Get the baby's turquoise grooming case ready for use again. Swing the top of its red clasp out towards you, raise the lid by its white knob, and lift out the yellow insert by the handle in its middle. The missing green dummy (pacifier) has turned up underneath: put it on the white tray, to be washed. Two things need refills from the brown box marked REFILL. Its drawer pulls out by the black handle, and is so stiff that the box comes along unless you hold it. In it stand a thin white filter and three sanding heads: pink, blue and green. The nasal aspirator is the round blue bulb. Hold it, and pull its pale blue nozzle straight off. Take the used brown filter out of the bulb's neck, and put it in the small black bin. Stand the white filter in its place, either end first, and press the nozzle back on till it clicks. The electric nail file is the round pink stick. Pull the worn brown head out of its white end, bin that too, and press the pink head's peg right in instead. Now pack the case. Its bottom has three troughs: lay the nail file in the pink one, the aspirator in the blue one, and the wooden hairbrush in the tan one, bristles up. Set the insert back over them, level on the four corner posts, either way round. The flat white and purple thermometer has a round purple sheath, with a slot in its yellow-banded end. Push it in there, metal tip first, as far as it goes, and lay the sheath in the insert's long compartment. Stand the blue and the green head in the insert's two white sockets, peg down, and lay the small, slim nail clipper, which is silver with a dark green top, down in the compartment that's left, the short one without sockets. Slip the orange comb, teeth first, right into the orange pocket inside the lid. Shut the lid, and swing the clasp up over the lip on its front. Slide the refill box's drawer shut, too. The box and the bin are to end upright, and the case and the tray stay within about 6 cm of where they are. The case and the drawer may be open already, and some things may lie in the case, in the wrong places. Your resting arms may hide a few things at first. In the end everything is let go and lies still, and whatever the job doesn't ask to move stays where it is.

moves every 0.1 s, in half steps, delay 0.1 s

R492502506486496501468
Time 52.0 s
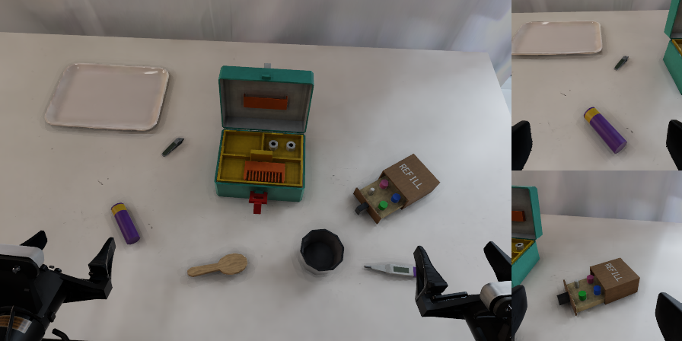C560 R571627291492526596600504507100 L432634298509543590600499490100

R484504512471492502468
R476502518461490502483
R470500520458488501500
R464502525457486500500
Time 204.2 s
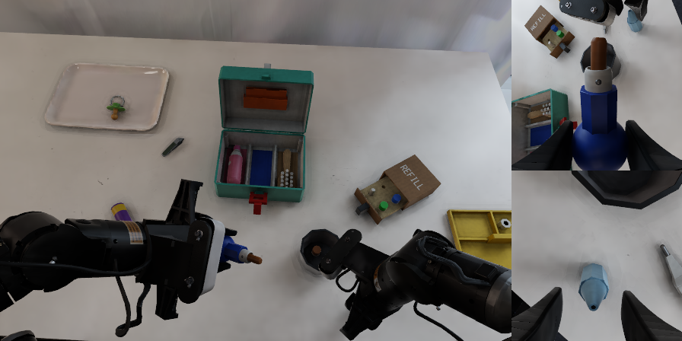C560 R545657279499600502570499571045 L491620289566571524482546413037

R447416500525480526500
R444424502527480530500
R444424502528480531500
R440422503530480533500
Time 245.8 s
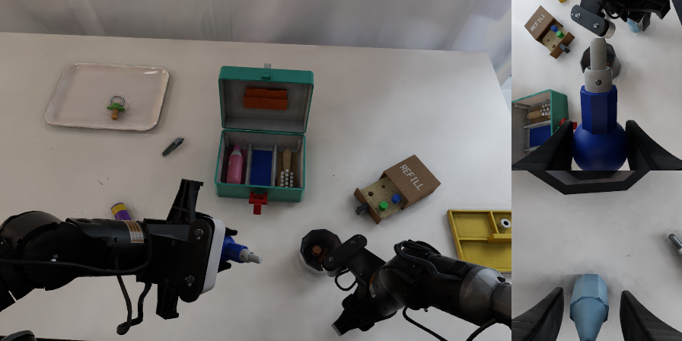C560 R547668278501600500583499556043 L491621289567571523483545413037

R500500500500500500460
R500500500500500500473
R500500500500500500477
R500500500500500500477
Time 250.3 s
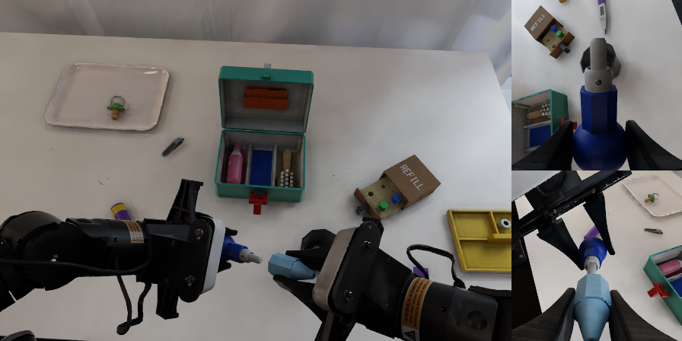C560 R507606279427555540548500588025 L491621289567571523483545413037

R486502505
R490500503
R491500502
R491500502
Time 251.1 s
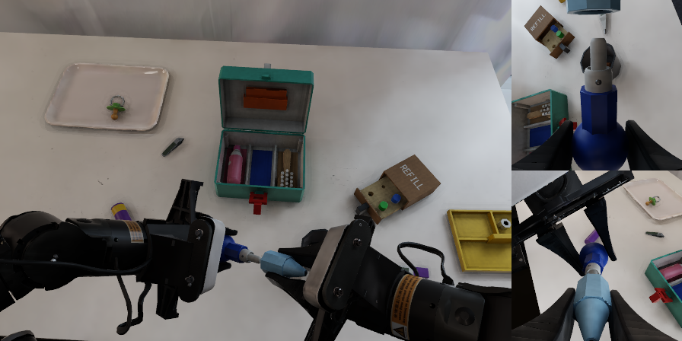C560 R506606279426554540548500588025 L491621289567571523483545413037

hold
hold
R496510501502500499490
R491516502502500496490
R486520505
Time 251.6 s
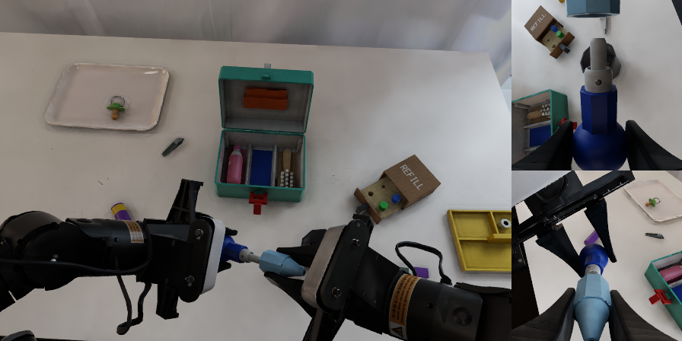C560 R505606280426554540548499588025 L491621289567571523483545413037

R486518505501502494490
R488516504
R489514506
R488508507
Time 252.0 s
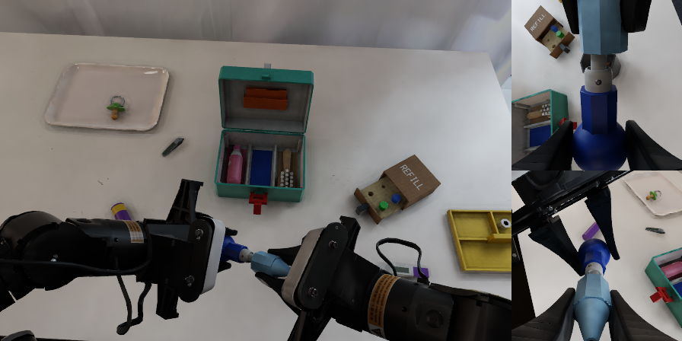C560 R503610281428557541548497588025 L491621289567571523483545413037

R488508507
R489508506
R495504504
R497502502
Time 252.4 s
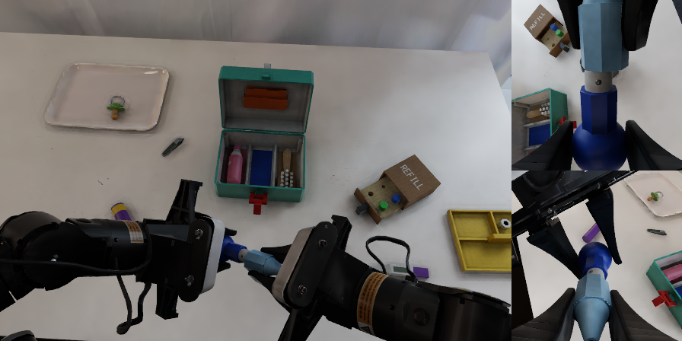C560 R501611281428556541548497588025 L491621289566571523483545412037

L503496500
L503496500
L503496500
L503496500
L502496499
L502496499
hold
L503496500
L502496499
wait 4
R501496502501500504490
R502492503500500510490
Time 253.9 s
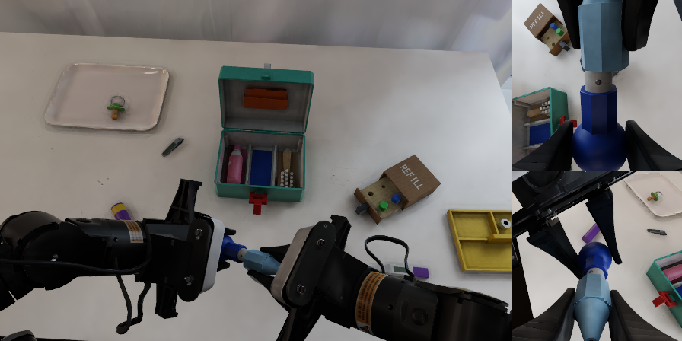C560 R500611281428556541548497588025 L491621290566571524483545413037

R501494502499500508490
hold
R506504498 L498504501
R506506498 L497508502
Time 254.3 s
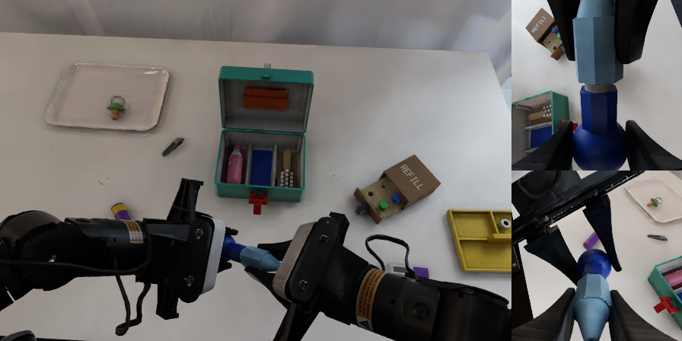C560 R500610282426554541548499588025 L491620289567570523483546413037

R506506498 L497508502
R506506498 L497506502
R506504498 L497506502
R506504498 L497506502
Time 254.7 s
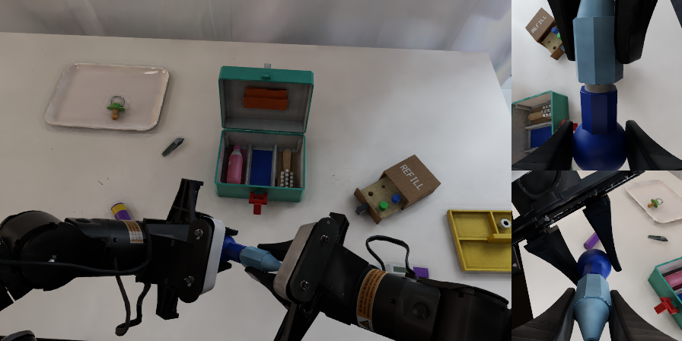C560 R500610282426553541548499588025 L491620289567570523483545413037

R504504499 L497504502
R503504500 L498504501
R503504500
hold
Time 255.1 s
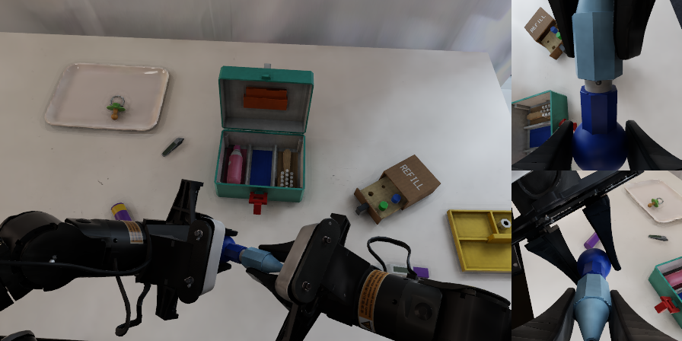C560 R500610282426553541548500588025 L491620289567571523482545413037

hold
R498504504
R492508506
R487512510
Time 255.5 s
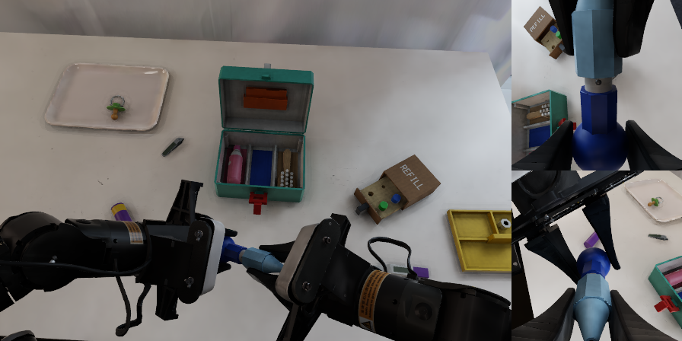C560 R500611282426553541548499588025 L491621289567571523482545413037

R481514512
R481516512
R481514512
R481514512
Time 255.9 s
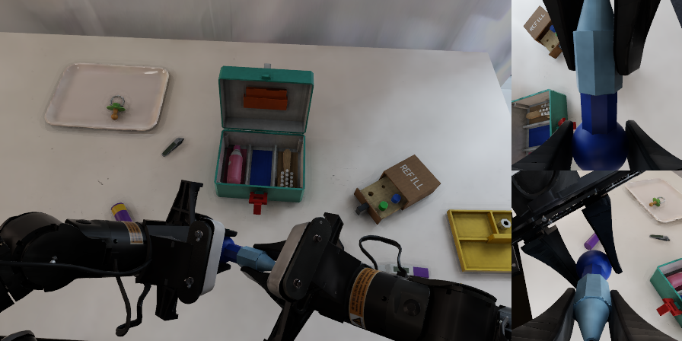C560 R498612283426553540548500588025 L491621289566571523483545413037

R481514512 L501496502
R481510512 L504494499
R484504509 L506494498
R485504506 L508494497
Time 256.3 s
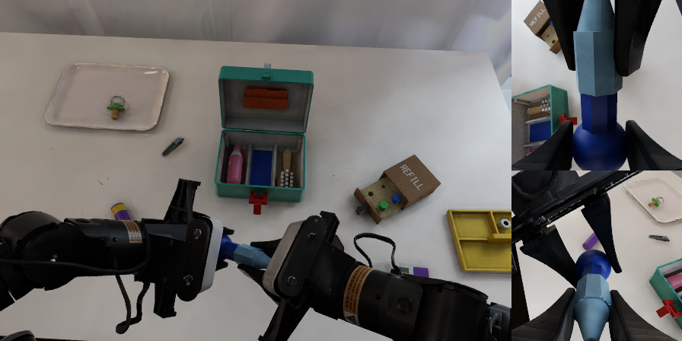C560 R497613284426553541548499588025 L490622290565572524482546413037

R486502505 L506492495
R486502505 L508492494
R486502505 L508492494
R486502505 L508492494
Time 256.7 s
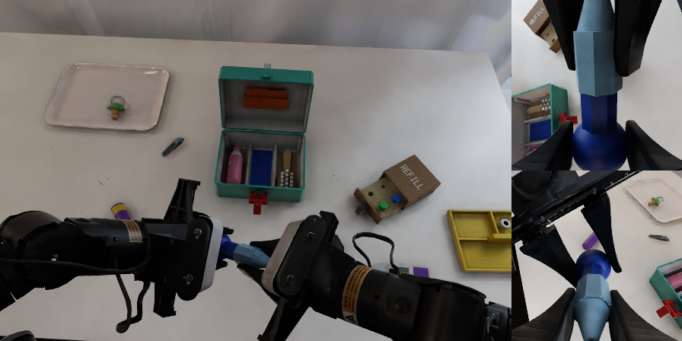C560 R497613284426553541548499588025 L490622290565572525482546413037

R486502505 L508492494
R486502505 L508492494
R497494500 L508492494
R507486492 L508492494
R505490494 L508492494
R504496495 L506492495
L503496498
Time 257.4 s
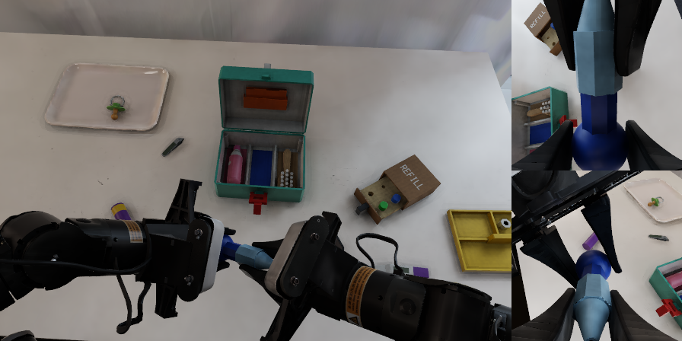C560 R498612283426553541548500588025 L491621290566571524483545413037

hold
hold
hold
hold
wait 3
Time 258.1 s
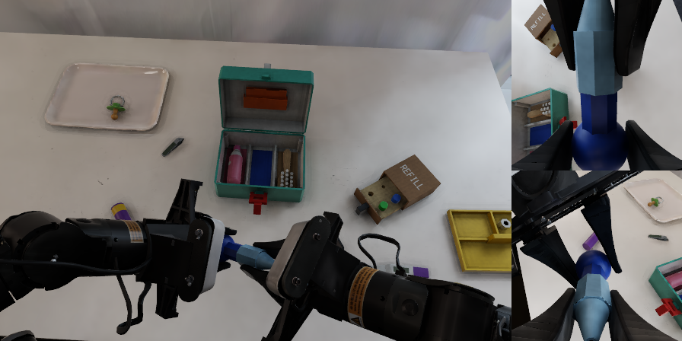C560 R498612283426553541548500588025 L491621289566571524483545413037

R498502501499500498522
R498502501499500498522
R497500500500500500517
R496490501 L494508502
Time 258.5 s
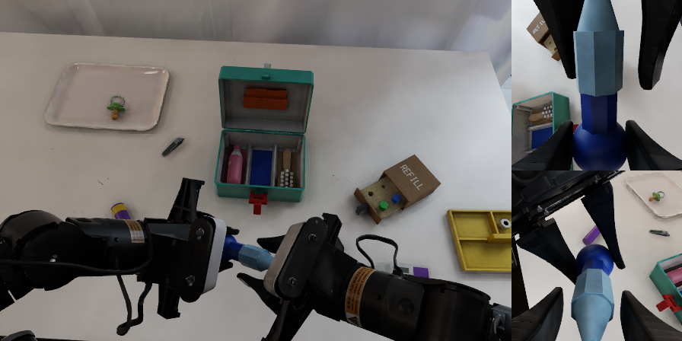C560 R498614283427556540548499588044 L492620289567570523483546413037

R496488501 L491510502
R497488502 L493510500
R496488501 L494508499
R520474490 L496508501
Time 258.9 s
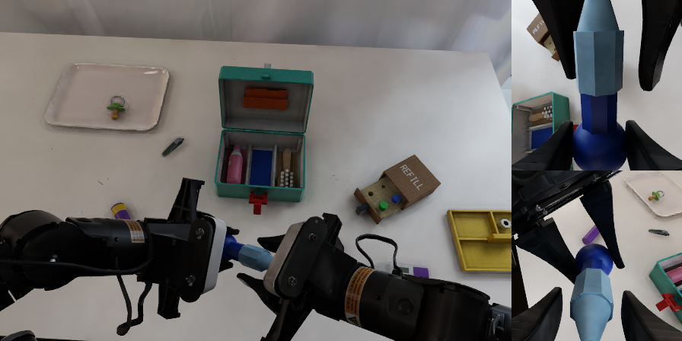C560 R498614283427555541548499588045 L492620289567570523483546413037

R543462478 L496504501
R548466477 L497504500
R560480483493508498500 L502510513491488502490
R569488488488516497500 L506516528484476502490
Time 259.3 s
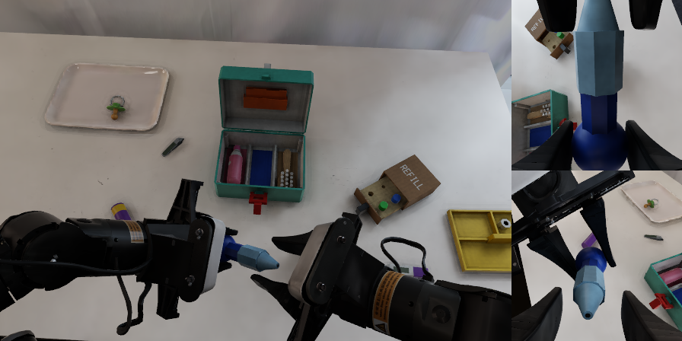C560 R504608281426553542549499587045 L491620289567571523483545412037

R565506504480526497500 L511522542477464502490
R557524520475534496500 L514520549474460502490
R550536533475540496500 L517516552476458501490
R546540535473542498500 L517516550476460501490
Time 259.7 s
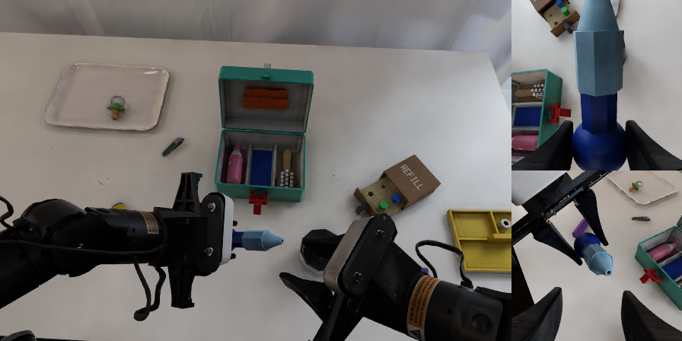C560 R512608282432557546560508580045 L492625294560576525499532405037

R548544537473542498500 L518518551476460501490
R549550536472542496500 L517518550474460499490
R548552534472542493500 L518518551474458499490
R548554534472542493500 L516518551476458501490
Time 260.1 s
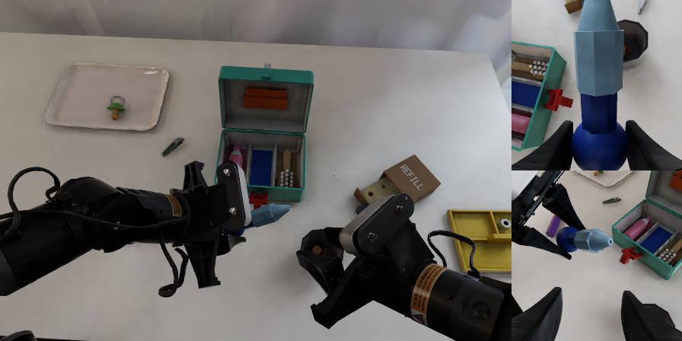C560 R519611288442562552576519562045 L494629301553581525520517404037

R548554534471542494500 L516518551474460502490
R549554536471542494500 L513520550474460502490
R548554531471540494500 L512522546472460503490
R547552530470542497500 L511524544472460503490
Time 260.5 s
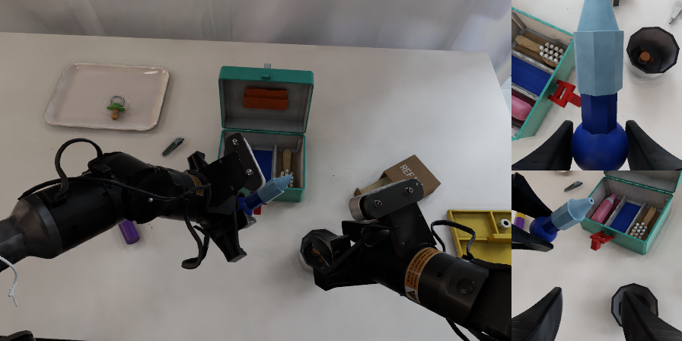C560 R526618294455570555588526540045 L496632309547585525542503409037

R544548529470542497500 L511524544472460503490
R544546529472542499500 L511524544472462503490
R544542529472542499500 L511524544472462503490
R544542529472542499500 L511524544472462503490
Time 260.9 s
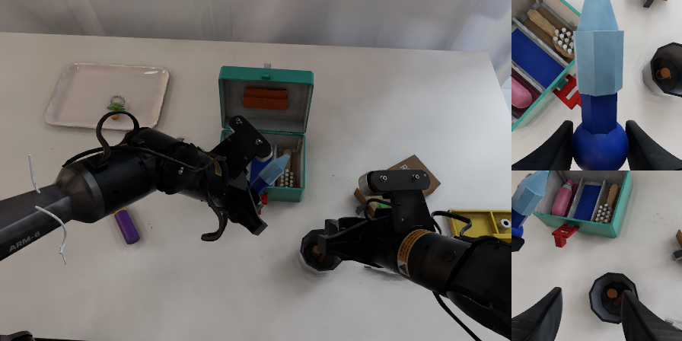C560 R533625300468579553595529514045 L498636316540589521562491422037

R544542529470542500500 L511522544472460503490
R544542529470542500500 L510522543472460503490
R543542528470542500500 L510524543472460503490
R542542526470542500500 L510524543471462504490
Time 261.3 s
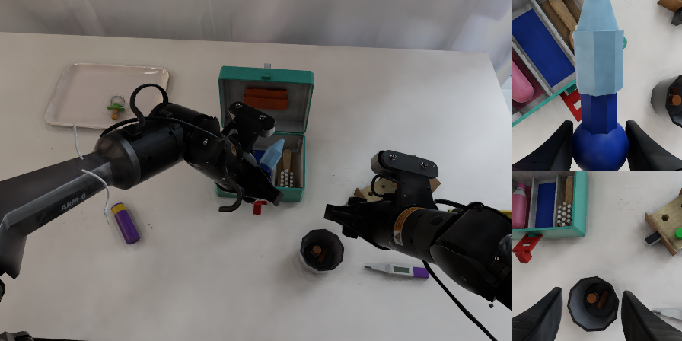C560 R539631306480586547595529488045 L500640323535592515578480440037

R542542526470542500500 L510524543471462504490
R544540525470542500500 L508524541471462504490
R542540523470542500500 L508524541472462503490
R542540523470542500500 L510524540472460503490
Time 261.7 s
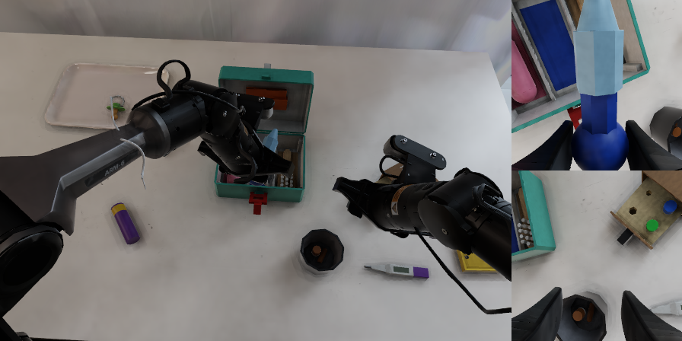C560 R546637312489592538589526463045 L502644330530595507589474462037

R542540523470542500500 L510522540471460504490
R541540522470542500500 L512522539470460503490
R543540520470542500500 L507516522480474503490
R542540519470542500500 L502510509488486501490
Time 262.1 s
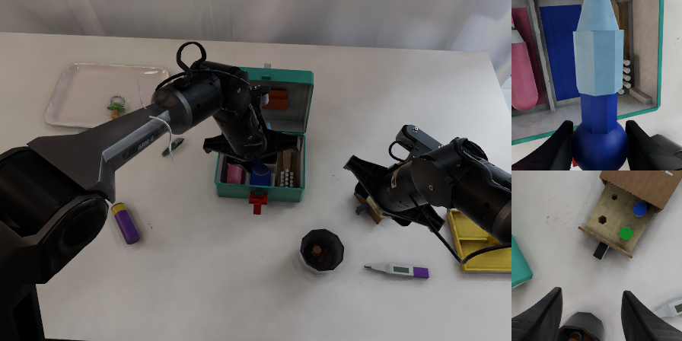C560 R552643318497596526578519440045 L503648337528596500595473487037

R529528508478530501500 L501504502496496501490
R526524505480528500500 L503500500
R524524505480526500500
R526524505478526501500
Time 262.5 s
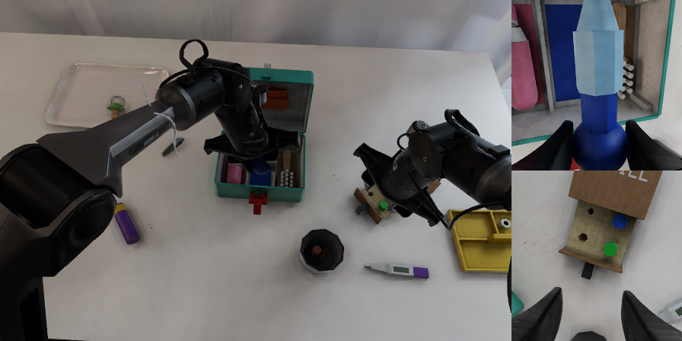C560 R557648322500599517566513426045 L504648337527596498596473491037

R519518498483520500500
R516516495486516501500
R514514495486516501500
R515516496486516501500
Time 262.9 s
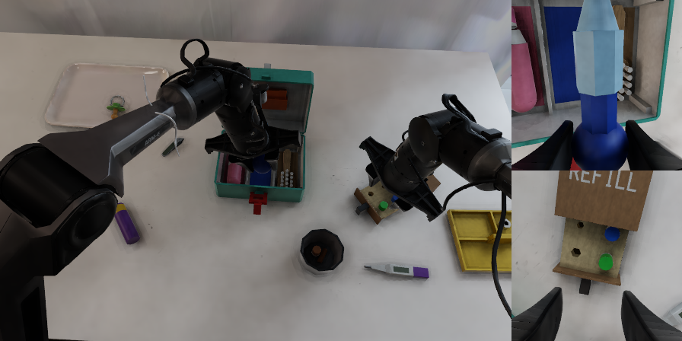C560 R560650324501599511559508420045 L504648338528596498596472491037

R515514496486516501500
R515514496486516501500
R514514495486516501500
R511512492486512501500
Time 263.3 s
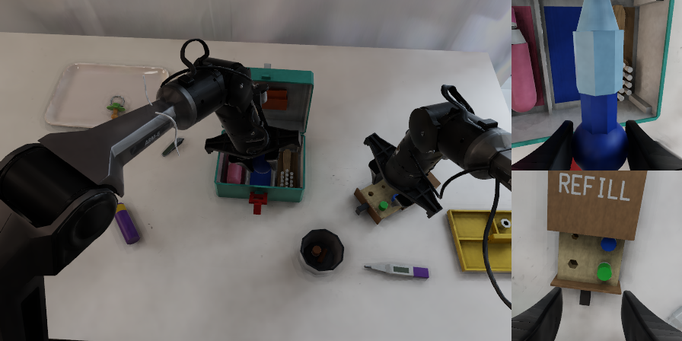C560 R562652326502600507553505415045 L504648338527596498596472491037

R509508488488508501500
R505506486491504502500
R503504488493504500500
R503504488493504500500
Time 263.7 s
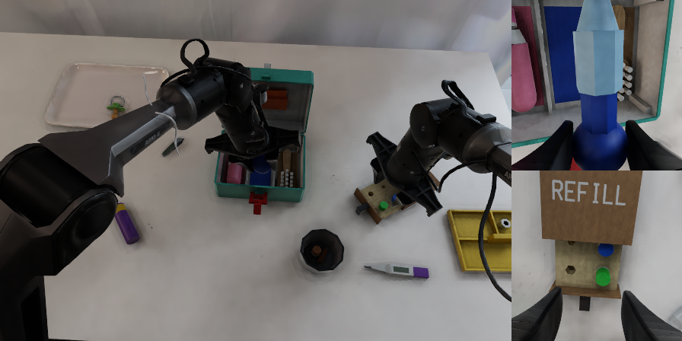C560 R563653327502600505550503413045 L504648338527596498596472491037

R502504486493502500500
R502502489
R501502492
R502502496
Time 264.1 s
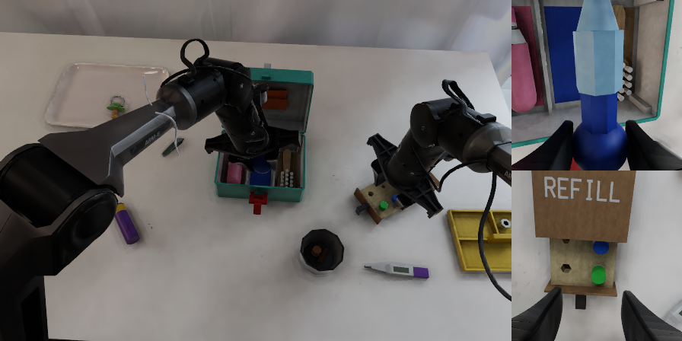C560 R563653325501600502549501413045 L504648338527596498596472491037

hold
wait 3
L498528501497500502490
L498550501
L498552501495500504490
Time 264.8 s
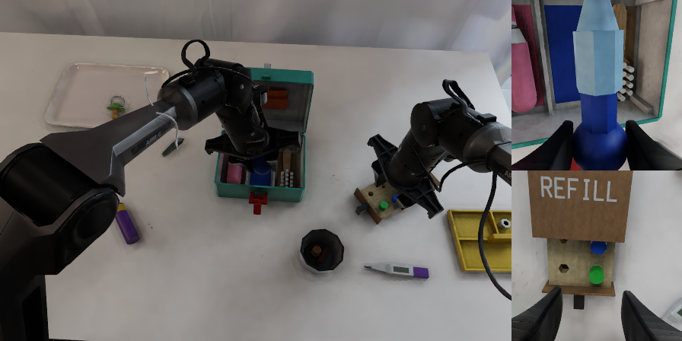C560 R563653325501600502549501413045 L504650337527596497596473492037

L497550502
L498544504500500503490
L498538507
L499534506500502503490
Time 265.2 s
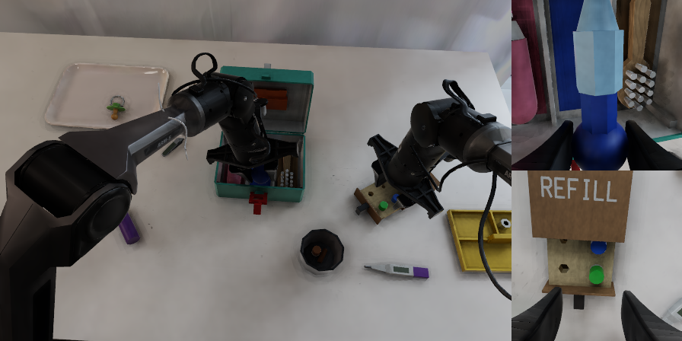C560 R563653325501600502549501413045 L503658337525597494597475494037

L499528506
L499520506
L501516504
L501516504
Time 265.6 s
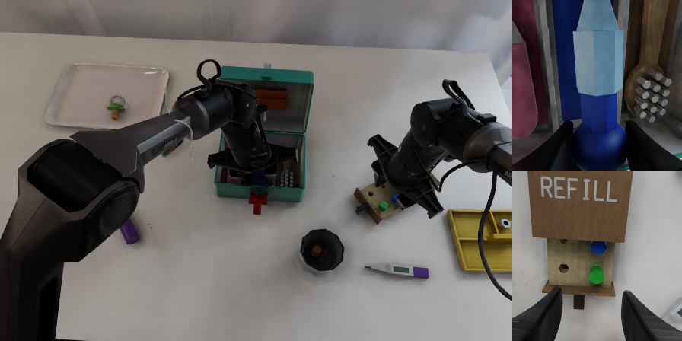C560 R563653325501600502549501413045 L503662337523597492597476494037

L501520504
L501522504
L500518503
L500512503
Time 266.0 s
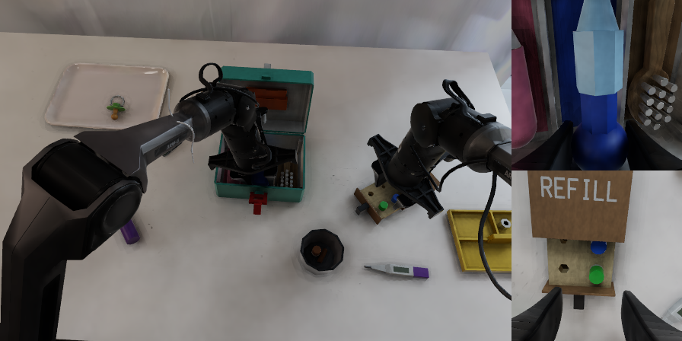C560 R563653325501600502549501413045 L503664337523597493597476494037

L500508503
L500506503
L498506501
L498506501
L498504501
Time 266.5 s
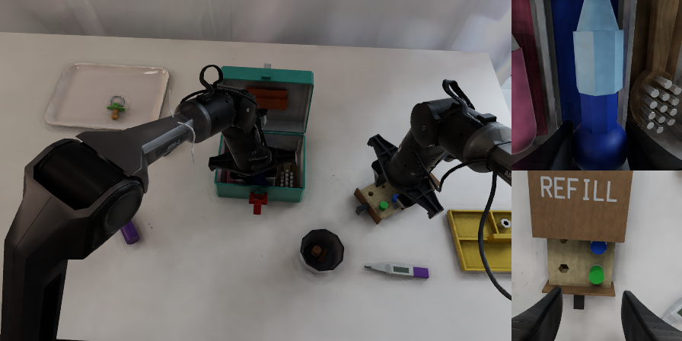C560 R563653325501600502549501413045 L503665337523597493597476493037

hold
hold
hold
hold
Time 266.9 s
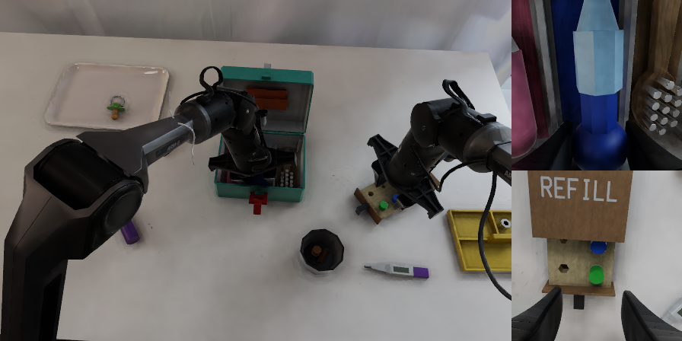C560 R563653325501600502549501413045 L503666337523597493597476493037

R500530497502500499488 L500498500500498500514
R502556496502500499489 L500498500500498500508
R500552497502500499494 L500498500500498500506
R501546504 L500478500
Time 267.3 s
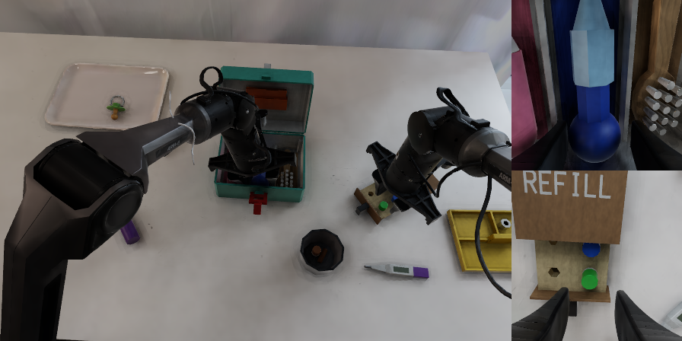C560 R563658323502600500549499413035 L503666337524597493597476493046

R499538506 L497462500
R499538506 L497452500
R499526506 L497460500
R499512506 L494466499
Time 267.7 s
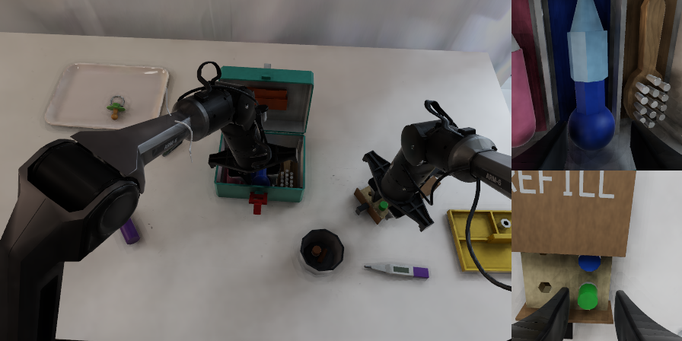C560 R563665324502600500548499412034 L504662338525597494597475493046

R500504503 L493470500
L493470500
L493468500
L493470500
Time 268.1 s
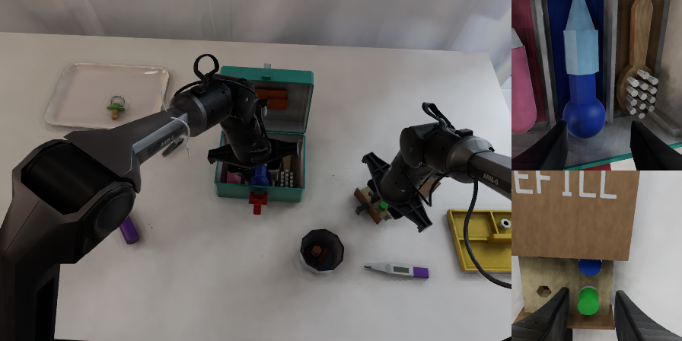C560 R563666324502600500548499412034 L504658338525597494597475493046

L493472500
L493472500
L493476500
L493482500
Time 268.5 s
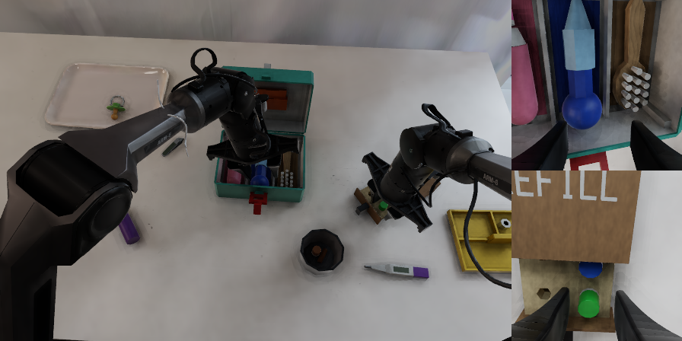C560 R564666324502600501548500412034 L504655338525597494597475493046

L493486500
L493490500
L493490500
L496490501
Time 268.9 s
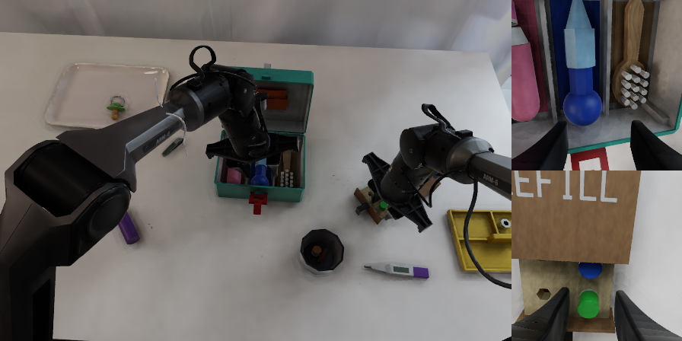C560 R564666324502600501548500413034 L503654338524597494597475493046

L497494500
hold
hold
hold
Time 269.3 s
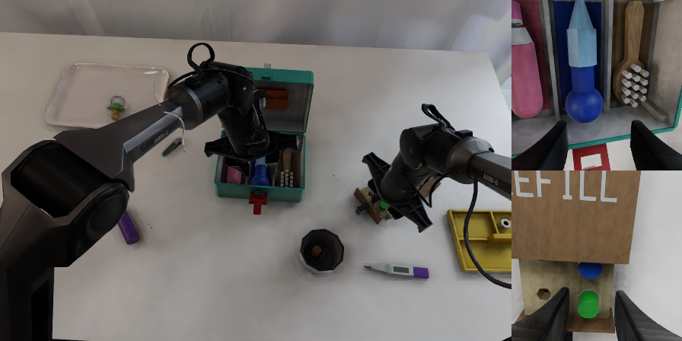C560 R564666324502600501548500413034 L503653338524597494597476493046

R500500500500500500467
R500500500500500500467
R500500500500500500483
R500500500500500500488
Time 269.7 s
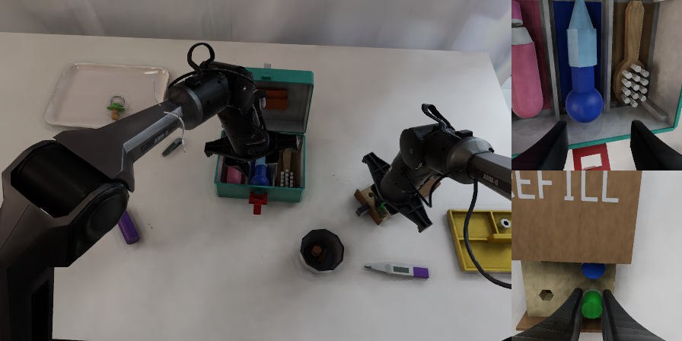C560 R564666324502600501548500413014 L503653338524597494597476493046

R500500500500500500488
R500500500500500500488
R500484500
R500466500
R500446500
R500430503
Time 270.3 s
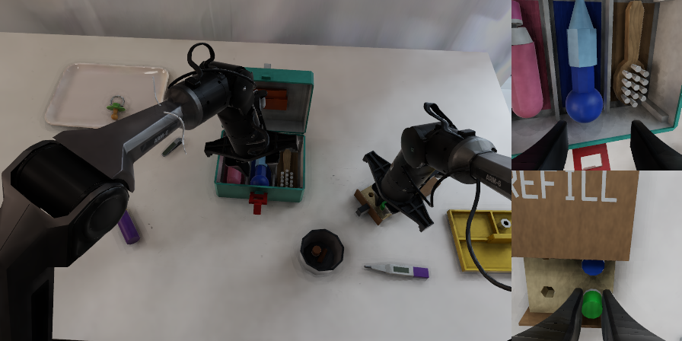C560 R564664324502600501548500413014 L503653338524597494597476493046

R500448503
R500470503
R500486503
R500490503
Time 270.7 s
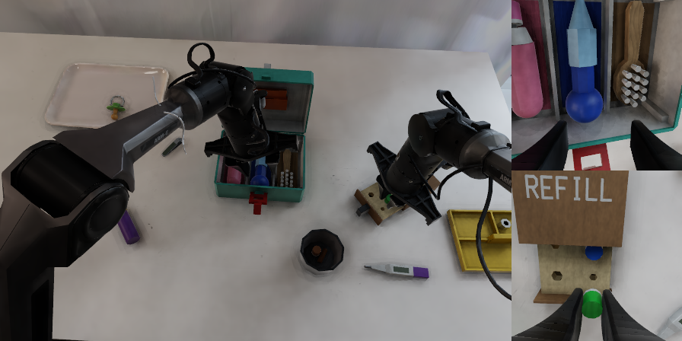C560 R564657324502600501548500412014 L503653338524597494597476493046

R498490504
R498490504
R500492503
R500496503
